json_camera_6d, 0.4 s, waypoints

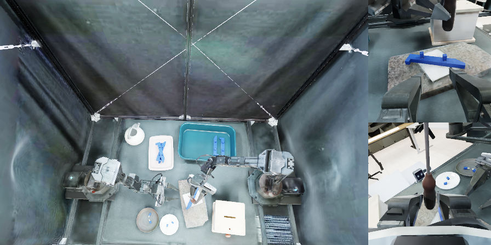R 52 393 1063, -43 90 2, -79 -39 47, 23. L -37 388 1133, 97 23 11, -16 88 -44, 34. Camera 1258, 2 -45 -89
{"right": {"position": [0.052, 0.393, 1.063], "rotation": [-0.434, -0.184, -0.882, -0.790, -0.392, 0.471], "gripper": 0.023}, "left": {"position": [-0.037, 0.388, 1.133], "rotation": [0.195, -0.410, -0.891, -0.160, 0.883, -0.441], "gripper": 0.034}}

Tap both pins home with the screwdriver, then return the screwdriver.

{"right": {"position": [0.064, 0.399, 1.053], "rotation": [-0.697, -0.207, -0.687, -0.608, -0.337, 0.719], "gripper": 0.000}, "left": {"position": [-0.037, 0.387, 1.133], "rotation": [0.195, -0.410, -0.891, -0.159, 0.883, -0.441], "gripper": 0.034}}
